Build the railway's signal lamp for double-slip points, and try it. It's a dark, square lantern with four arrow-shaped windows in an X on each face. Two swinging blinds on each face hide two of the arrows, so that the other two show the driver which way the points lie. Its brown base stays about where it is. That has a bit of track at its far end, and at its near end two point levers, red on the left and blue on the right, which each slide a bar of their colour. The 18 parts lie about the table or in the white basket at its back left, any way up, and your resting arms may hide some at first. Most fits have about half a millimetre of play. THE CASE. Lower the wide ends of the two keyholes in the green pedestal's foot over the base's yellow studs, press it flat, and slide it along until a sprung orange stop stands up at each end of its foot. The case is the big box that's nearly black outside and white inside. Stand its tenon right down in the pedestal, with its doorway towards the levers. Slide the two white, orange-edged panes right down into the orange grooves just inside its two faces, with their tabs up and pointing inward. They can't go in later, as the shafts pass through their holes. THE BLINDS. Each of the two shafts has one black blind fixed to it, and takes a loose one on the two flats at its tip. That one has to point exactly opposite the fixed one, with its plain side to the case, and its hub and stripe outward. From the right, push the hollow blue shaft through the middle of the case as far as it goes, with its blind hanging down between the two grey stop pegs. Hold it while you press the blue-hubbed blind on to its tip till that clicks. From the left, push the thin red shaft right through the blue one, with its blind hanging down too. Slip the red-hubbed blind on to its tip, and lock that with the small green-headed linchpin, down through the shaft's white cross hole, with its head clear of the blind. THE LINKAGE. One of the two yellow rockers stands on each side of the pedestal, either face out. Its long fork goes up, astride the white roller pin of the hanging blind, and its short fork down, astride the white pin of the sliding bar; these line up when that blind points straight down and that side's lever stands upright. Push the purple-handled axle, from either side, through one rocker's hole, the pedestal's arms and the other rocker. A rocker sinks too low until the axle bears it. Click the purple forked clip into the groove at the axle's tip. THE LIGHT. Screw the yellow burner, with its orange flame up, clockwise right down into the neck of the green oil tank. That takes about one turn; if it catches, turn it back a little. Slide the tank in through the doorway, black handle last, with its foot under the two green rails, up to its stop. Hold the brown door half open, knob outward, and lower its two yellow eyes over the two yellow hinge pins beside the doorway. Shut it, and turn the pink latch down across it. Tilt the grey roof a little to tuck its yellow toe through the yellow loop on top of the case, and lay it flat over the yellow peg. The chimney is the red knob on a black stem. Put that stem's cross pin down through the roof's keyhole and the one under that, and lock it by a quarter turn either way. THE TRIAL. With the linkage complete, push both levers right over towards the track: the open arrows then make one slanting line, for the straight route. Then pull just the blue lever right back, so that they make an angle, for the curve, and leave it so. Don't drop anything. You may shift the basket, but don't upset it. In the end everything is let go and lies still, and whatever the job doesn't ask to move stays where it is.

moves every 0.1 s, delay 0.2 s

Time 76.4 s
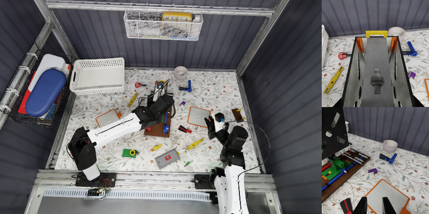C562 R565698341458527587590495544021 L505690367509550586599504487064

R497490500501494504500
R495490500501494503500
R495490501501495502500
R496490502501496501500
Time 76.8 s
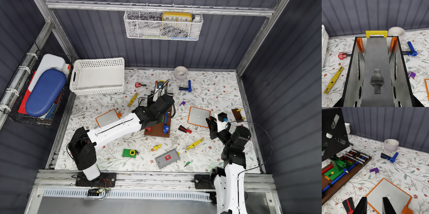C562 R566699341456526586589499546021 L505690367509550586599504487064

R497490502501496501500
R498493501501497501500
R498496500
hold
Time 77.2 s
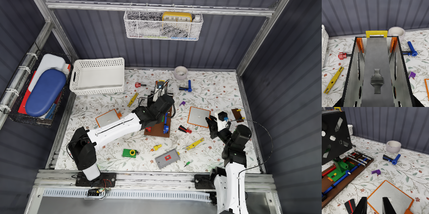C562 R565696341454525585588500548021 L505690367509550586599504487064

hold
hold
hold
hold
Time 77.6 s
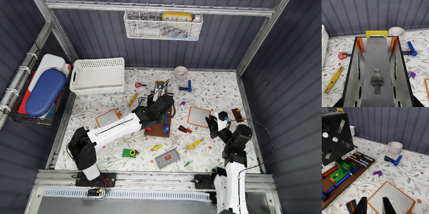C562 R565696341453525585587500549021 L505690367509550586599504487064

hold
L497501501
L496503503501499500490
L496504502
L496506502
L497505502
L497504502
L498503502
L498503502
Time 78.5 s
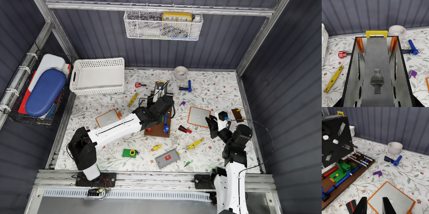C562 R565696341453525585587500549021 L505692367509550586599504487064

L498502502
L498501502
L498500502
L497501502
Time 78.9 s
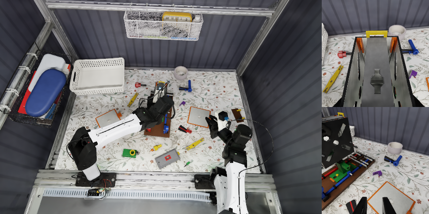C562 R565696341453525585587500549021 L505692367509550586599504487064

L498500502
hold
L498499500
L498499500
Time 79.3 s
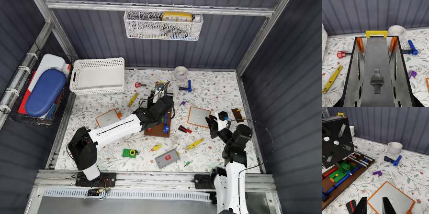C562 R565696341453525585587500548021 L505693367509549587599503487064

L498499500
L498498500
L498498500
L499498500
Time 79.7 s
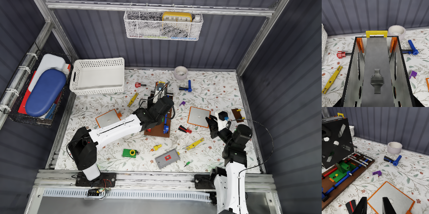C562 R565696341453525585588500548021 L505693367509549587599504487064

L499498500
L499498500
L499498500
L499498500
L499498500
L499498500
L499498500
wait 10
L500501500
L500503500
L500504500
L500506500
L500508500
L500511500
L500514500
L500515500
L500514500
L500511500
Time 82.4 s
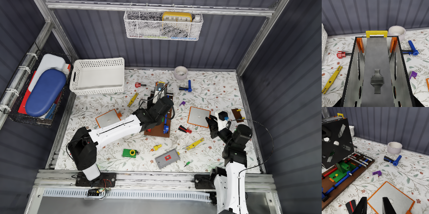C562 R565696341453525585588500548021 L505694367509548587599503488064

L500510500
L500509500
L500509500
L500509500
L500508500
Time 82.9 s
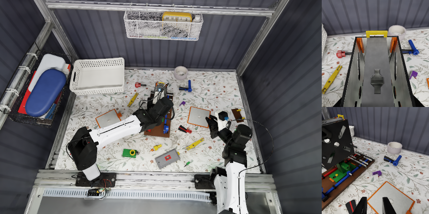C562 R565696341453525585588500548021 L505695367510548587599503488064

L500507500
L500505500
L500504500
L500504500
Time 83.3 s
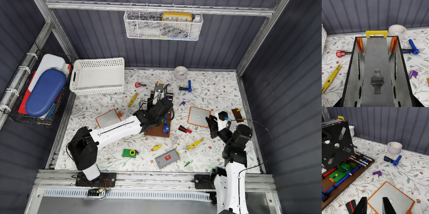C562 R565696341453525585588500548021 L505696367510548587599503488064

L500504500
L500503500
L500503500
L500503500
L500503500
L500503500
L500503500
L500503500
L500503500
L500503500
L500503500
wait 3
L500503500
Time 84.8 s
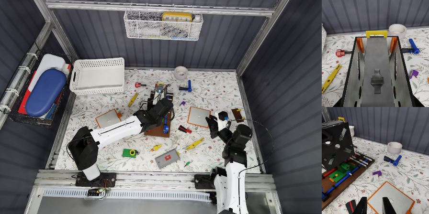C562 R565696341453525585588500548021 L505697367509549587599503488064

L500506500
L501508499
L502510499
L502507499
L501507498500501502490
L501507497499501502490
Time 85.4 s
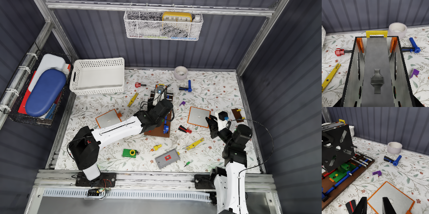C562 R565696341453525585588500548021 L505699367509549587599503488064

L501508497498501502490
L500511496497501503490
L500514495496501504490
L499515495496501504490
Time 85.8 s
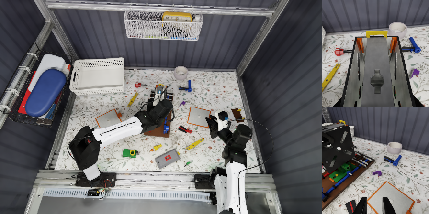C562 R565696341453525585588500548021 L505699367509549587599503488064

L499517494495502505490
L499520493494502506490
L498522493494502506490
L498521493494502506490
L499521493494502506490
L498521493494502506490
L498521493494502506490
L498521493494502506490
L498521493494502506490
L500500500500500500490
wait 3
L500501500500500500519
L500501500500500500519
L500501500500500500517
L502497500
L502493501
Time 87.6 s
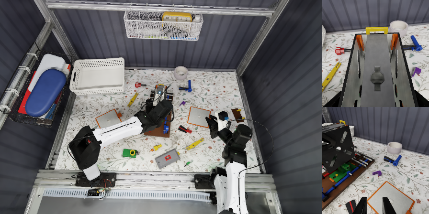C562 R565696341453525585588500548021 L505701367508550586599505488082

L502492501
L503492501
L502492501
L502492501
L502493501
L502493501
L502493501
L501494500
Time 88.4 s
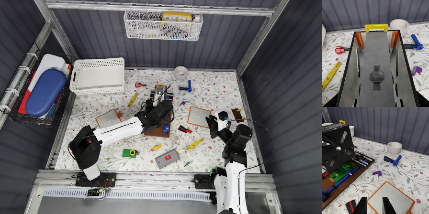C562 R565696341453525585588500548021 L505701367508550586599505488082

L501495500
L501495500
L501495500
L501496500
L501496500
L500498499
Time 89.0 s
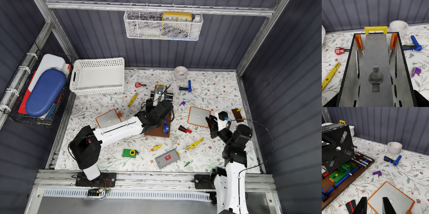C562 R565696341453525585588500548021 L505700367509549587599504488082

hold
hold
hold
hold
hold
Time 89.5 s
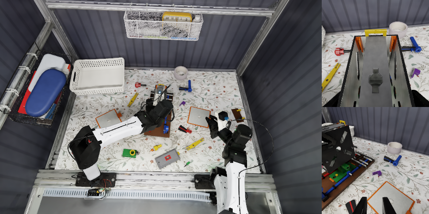C562 R565696341453525585588500548021 L505699367509549587599503488082

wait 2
R503504502495505503508 L498494487
R505507504490510507508 L498487475
R507508505487513509512 L496475471497501500500
R508508505487514510507 L497470471495502500500
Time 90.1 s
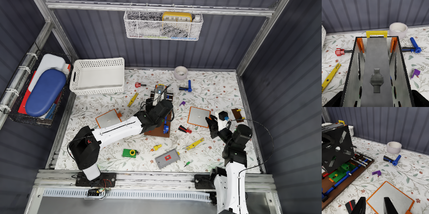C562 R566697342456527586589504545030 L505695364510547588599502488082

R510508505487515510500 L495469478492502501500
R510509505486515510507 L494467485492502501500
R509509505486514510507 L493469488490504501500
R509509505487514510505 L493471490489506501500
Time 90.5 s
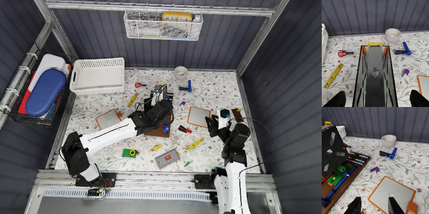C562 R567698343463532587593516534038 L504682360512548587599498487082

R508508503490511508500 L495485491490506502500
R507508503490511508500 L482496489491506501500
R508508504489512508500 L469506487491507501500
R507507505488513508500 L462506487492508500500
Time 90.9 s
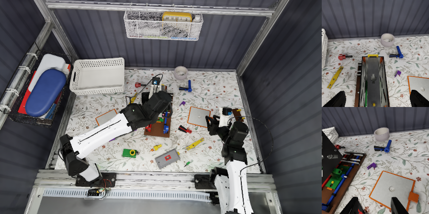C562 R569701344469538587594526521042 L503670357518551584598494483082

R508508504488513509500 L461511487495509499500
R509508504488514509500 L466520487497511499500
R509509503488514509500 L469529488497512499500
R506507502490511507500 L484523493498511499500
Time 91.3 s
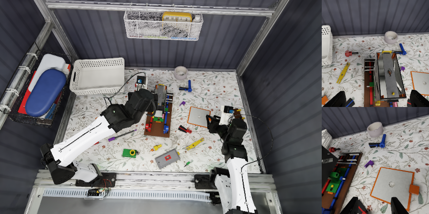C562 R571703346476546585593537506042 L485671353522553582597490480082

R506507502490511507500 L486519495501511498500
R507507502490511507500 L485519495503512497500
R507506503489512508500 L475526493503512498500
R506505502492510506500 L485517495503510498500
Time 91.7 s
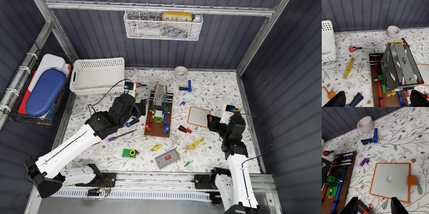C562 R573705347480552583590543495042 L477676351528553581596488475082

R505507502491510506500 L488514495505512498500
R506507501490511507500 L486517495506513498500
R507508503489512508500 L476526493506513499500
R506506502492510506500 L485517495506511499500
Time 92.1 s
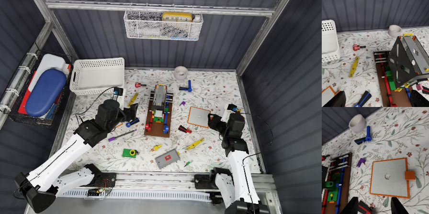C562 R574706348483558580586548483042 L466681350533548581594487470082

R505507501491510506500 L490513494508513499500
R505507501490510506500 L488515495509514499500
R506507502489512507500 L478523493509514500500
R505506501491510506500 L487516494508513500500
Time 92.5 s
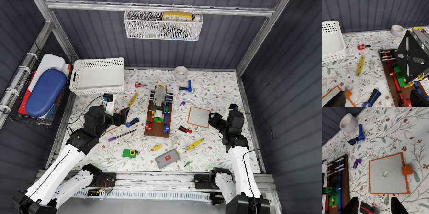C562 R576708349486564576580552471042 L456686348536542583593488466082

R506508500490510506500 L491513493509516501500
R507508500489511507500 L489514492511517502500
R508509501488513508500 L481519490511516502500
R509511501486515509500 L482520489512516503500
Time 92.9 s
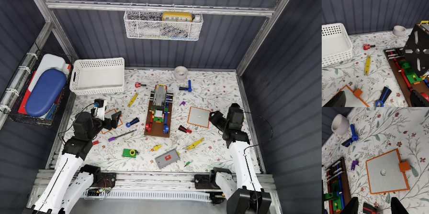C562 R577710350488570570572555457042 L443693347538535586592492462082

R510513501484517510500 L488516489513518503500
R511514501482519511500 L500509491511517502500
R512514500481520512500 L509502493508516501500
R512515499480521513500 L515498496506514501500
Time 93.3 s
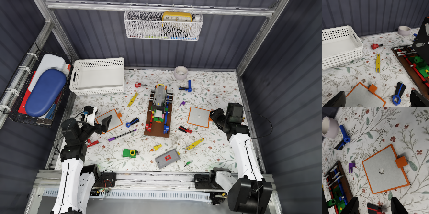C562 R579712352489577563561555443042 L433698345540529587591497459082

R512516498480521513500 L513500497503511500500
R511516497480520513500 L510503498501508499500
R509516496479520513500 L509504498500506499500
R508516495479520513500 L507505498500505499500
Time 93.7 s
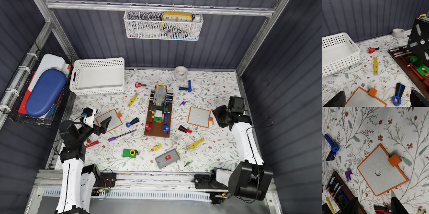C562 R583715355490585551542550424042 L436696344547525585587501451082

R506516495479519514500 L504504499499503499500
R506517493479519514500 L502503499
R505516493479519515500
R504515493478519515500
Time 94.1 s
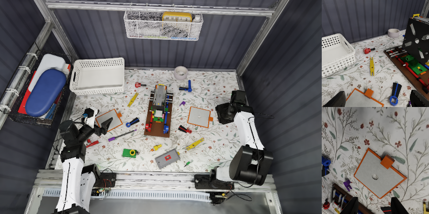C562 R586718357488592538520540411042 L438697344551524583585500448082

R503515493478519516500
R502515492478519516500
R501516490477519516500
R500515490477519516500
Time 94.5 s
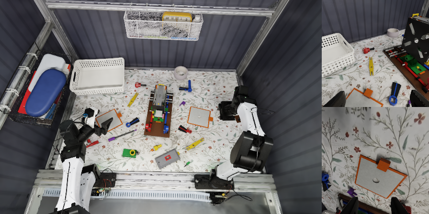C562 R590722360481594527499527404042 L438697344551524583585500448082

R499515490476519516500
R497515489481514512500
R494515487486509509500
R492514486489505506500
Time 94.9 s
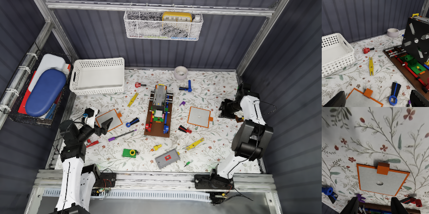C562 R592726362472595516479510403042 L438697344551524583585500448082

R493513488491503505500
R494516488491502504500
R494517489492502504500
R495516490493502504500
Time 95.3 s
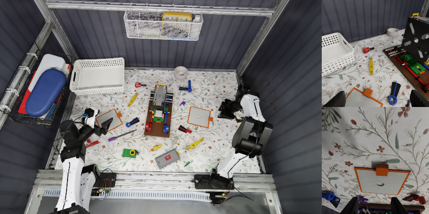C562 R591728362470594514476507403042 L438697344551525582585499448082

R495514489493501503500
R494514487492501503500
R494512487492501503500
R495512486492501503500
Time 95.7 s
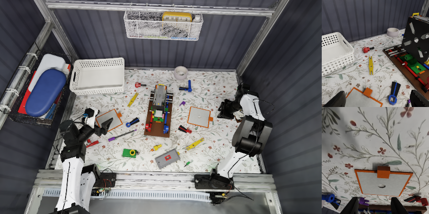C562 R591729362470594515475507403042 L438697344551525582585499448082

R495512486492501503500
R495511486493501503500
R495510487493500503500
R496506490495500502500
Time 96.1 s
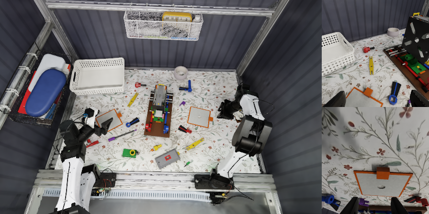C562 R591730361469594513475505403042 L438697344551525583585499448082

R498502494497500501500
R499500496
R499499498
hold
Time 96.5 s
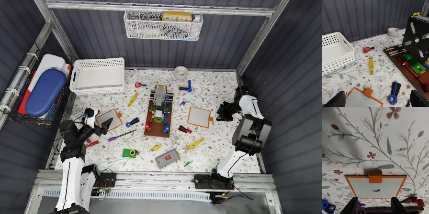C562 R590732359467594509474500403042 L438697344551525583585499448082

hold
hold
hold
R498509502
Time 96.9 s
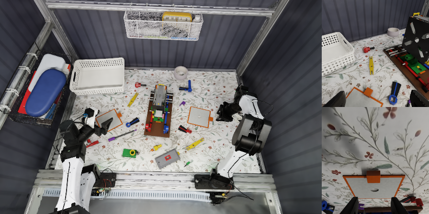C562 R590732359467594509474500403042 L438697344551525583585499448082

R496517504500499500500
R497517505
R496518508
R495516508
R495515508
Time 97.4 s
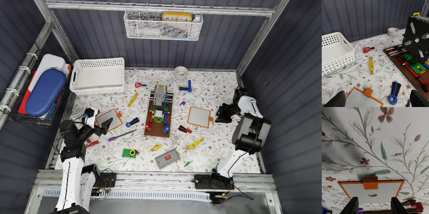C562 R589737358467594507474498403042 L438697344551525583585499448082

R496512507
R497510508
R497510507
R496511507
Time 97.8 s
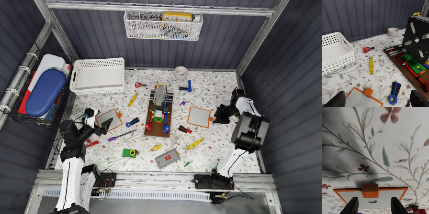C562 R588740358467594507474498403042 L438697344551525583585499448082

R496512506
R496512506
R497509507
R498506506
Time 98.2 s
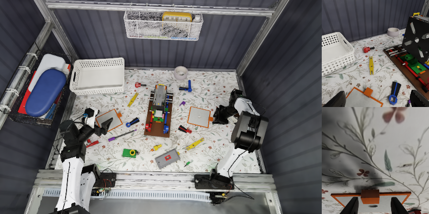C562 R587742359467594507474498403042 L438697344551525583585499448082

R499503506
R499502505
R499502505
R499502505
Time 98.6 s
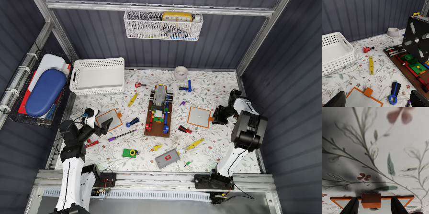C562 R587743360467594508474499403042 L438697344551525583585499448082

R499502504
R499502503
hold
hold
hold
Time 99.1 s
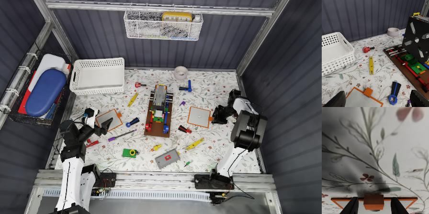C562 R587744360467594508475500403042 L438697344551525583585499448082

hold
hold
R500500500499499500481
R500500499499499500481
R500499500500499500489
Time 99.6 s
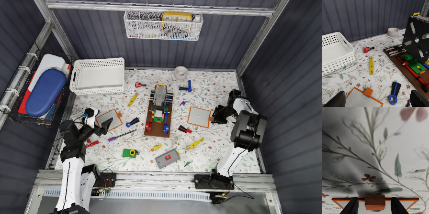C562 R587744360467594508475500403035 L438697344551525583585499448082

R500497500
R500497500
R500497500
R500497500500500500477
R500497500500500500477
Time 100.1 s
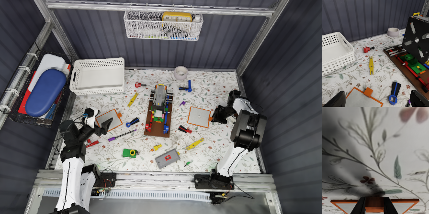C562 R587744360467594508475499403024 L438697344551525583585499448082

R500497500500500500478
R500498501500500500478
R501498501501500500478
R501498502
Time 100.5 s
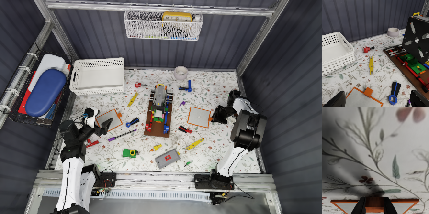C562 R587744360467594507475498403023 L438697344551525583585499448082

R501499502
R501499502
R501499502
R501499502
R501499502
R500499502
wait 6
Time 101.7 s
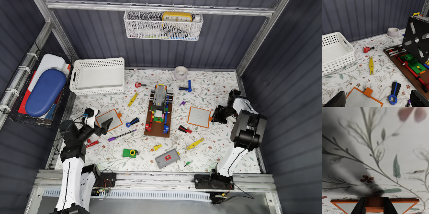C562 R587744360467594508475499403023 L438697344551525583585499448082

hold
R498485500
R496470500
R491458500504494500490
R485452498507489501490
R481456495509483502490
R480463493509479503490
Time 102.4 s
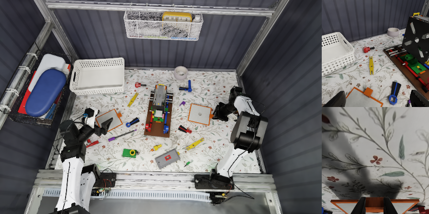C562 R586734363468594512478505403023 L438697344551525583585499448082

R480467494510477503490
R481468495512476502490
R480466496513476502490
R480465497515475502490
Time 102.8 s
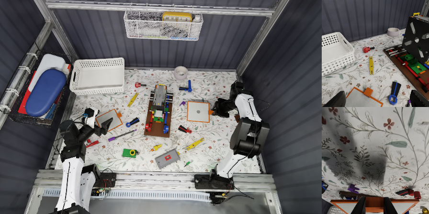C562 R581723363464592516498516401023 L438697344551525583585499448082

R480464498515475502490
R480466498515475502490
R480466499516475502490
R480466499516475502490
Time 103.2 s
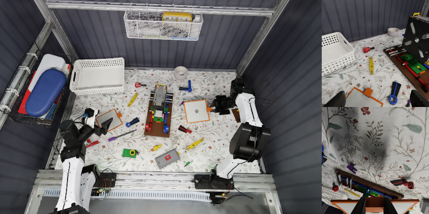C562 R575712363459588522523533409023 L438697344551525583585499448082

R479465498517476502490
R479465499517476502490
R479465498517476502490
R479464499517476501490
